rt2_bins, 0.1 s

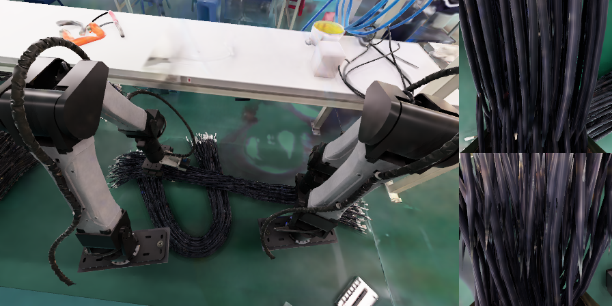R 123 -315 57, -4 -6 -100, -96 28 2, 66. L 273 177 71, -2 -5 -100, -96 29 1, 72. Camera -80 -1 706, 54 -10 -84, -11 -99 5

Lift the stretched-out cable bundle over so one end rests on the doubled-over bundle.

0 128 128 128 128 128 128 186 128 128 128 128 128 128 172
